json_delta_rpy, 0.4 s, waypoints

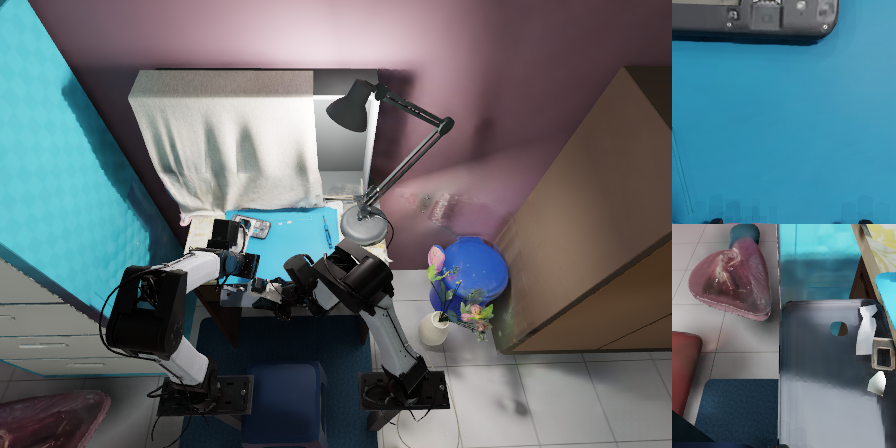R 226 136 -9, -3 88 -47, 100 2 -4, 1. L 336 174 26, 45 -12 -89, -25 -97 0, 62. Camera -168 -46 977, 55 -3 -83, -3 -100 2

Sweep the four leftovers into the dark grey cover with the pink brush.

{"right": {"position": {"x": 2.0, "y": -0.1, "z": 1.3}, "rotation": {"roll": 0.1, "pitch": -0.5, "yaw": -0.1}, "grip": 0.00}, "left": {"position": {"x": -51.2, "y": 15.3, "z": 0.3}, "rotation": {"roll": 0.8, "pitch": 3.8, "yaw": -0.5}, "grip": 0.23}}
